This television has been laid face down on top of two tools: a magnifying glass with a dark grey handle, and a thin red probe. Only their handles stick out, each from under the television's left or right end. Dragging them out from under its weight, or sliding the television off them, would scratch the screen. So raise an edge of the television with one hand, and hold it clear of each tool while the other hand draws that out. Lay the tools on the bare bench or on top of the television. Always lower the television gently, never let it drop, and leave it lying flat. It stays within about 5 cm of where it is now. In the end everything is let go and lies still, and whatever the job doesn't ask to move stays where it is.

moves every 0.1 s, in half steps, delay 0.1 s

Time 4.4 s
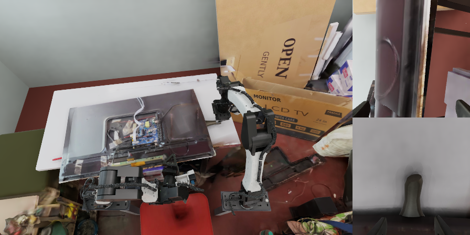C561 R547741375486599495513497401053 L494744321520528594512594469094

R488498499 L492478525522490511500
R488498499 L489480524522488511500
R490498498 L487482524522488513500
R488498497496504501500 L484486527523486517500
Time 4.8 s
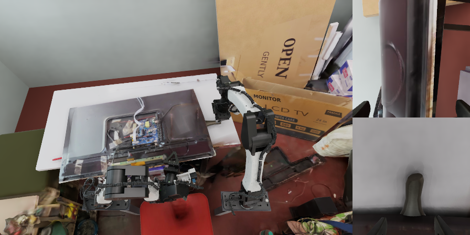C561 R547740375486599496513497401053 L494743324518521596506597477094

R490500498496504501500 L483486523519486514500
R490500498496504501500 L484486517514488509500
R491500496 L487484512512490503500
R491500496494502501500 L488488510508490500500
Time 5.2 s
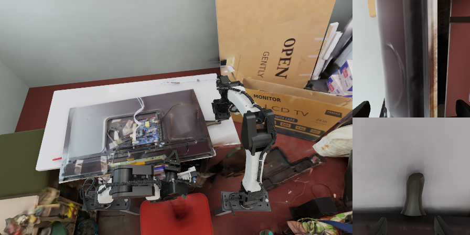C561 R547740375486599496512498401053 L494742326515517597501599483094

R491500496494502501500 L486492509506490501500
R491500496494502501500 L484496509506490501500
R491500494494502501500 L484496509506490501500
R491500494494502501500 L484496509506490501500
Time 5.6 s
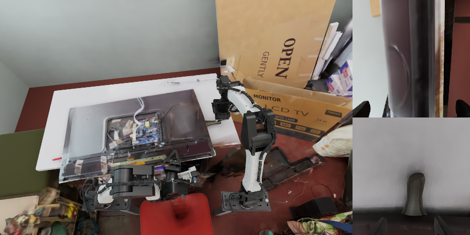C561 R547740375486599496512498401053 L494741326515516598501599484094

R491500494494502501500 L484498507504490501500
R491500494494502501500 L484498507504490501500
R491500494494502501500 L484498507504492501500
R493500492494502501500 L484498507504492501500
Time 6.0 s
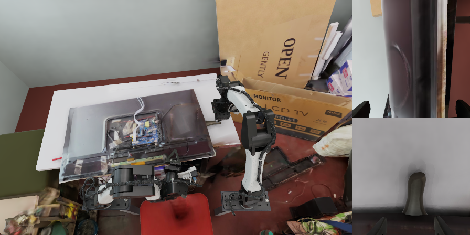C561 R546740376485599497512498401053 L494741326515515598501599484094

R496502489494502501500 L484498507504492501500
R501500488494502501500 L484498507504492501500
R501500488494500501500 L484498507504492501500
R501500488494500501500 L486500507504492501500
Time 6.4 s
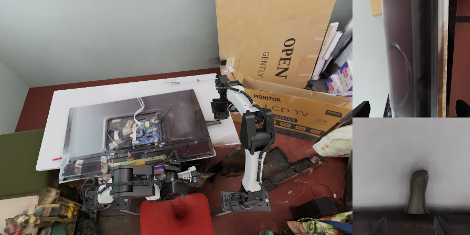C561 R545740376485599497512498401053 L493741326513515598501599485094

R501500488494500501500 L491500504502494500500
R501500488494500501500 L495500503
R503500488494500499500
R503500488494500499500
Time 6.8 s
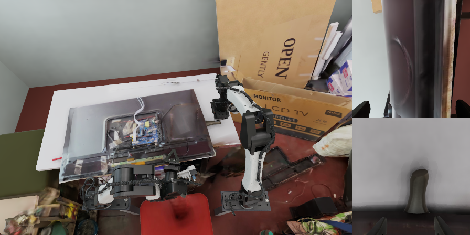C561 R545740376485599496512498401053 L492741327511514598501599486094

R503500488494500499500
R503500488494500499500
R503500488494500499500
R503500488494500499500
R503500488
R502502492
R501502494
hold
